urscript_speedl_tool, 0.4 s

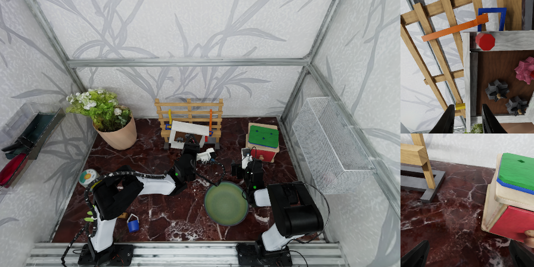R 200 819 493, -4 41 91, 99 -10 9, 92. L -50 697 537, 3 -2 100, -26 97 3, 31. Camera 898, -1 78 63, 100 1 0

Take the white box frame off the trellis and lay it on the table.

speedl(in_tool([0.000, 0.000, 0.000, 0.00, 0.00, 0.00]), a=5) # right
rq_move(0) # right
speedl(in_tool([0.002, -0.002, 0.034, 0.00, -0.01, 0.00]), a=5) # left
rq_move(172) # left
